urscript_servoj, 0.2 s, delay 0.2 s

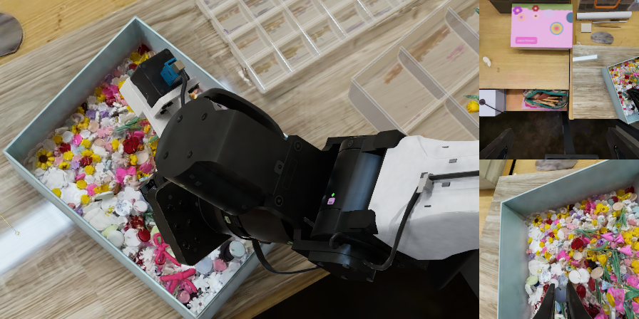R joints 41 92 39 5 4 34, 299 15 47, 55 38 -75, 19 -92 -33, 13. L joints 14 77 98 -84 6 11, 273 278 312, 46 2 -89, 2 -100 -1, 95. Camera 58 74 844, 27 -15 -95, -50 -87 0
servoj([0.7155, 1.6124, 0.6767, 0.0904, 0.0726, 0.5923]) # right
rq_move(219) # right
servoj([0.2426, 1.3438, 1.7088, -1.4699, 0.1012, 0.1957]) # left
rq_move(0) # left

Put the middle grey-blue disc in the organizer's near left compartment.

servoj([0.6996, 1.4910, 0.7509, -0.1140, 0.0610, 0.5802]) # right
rq_move(224) # right
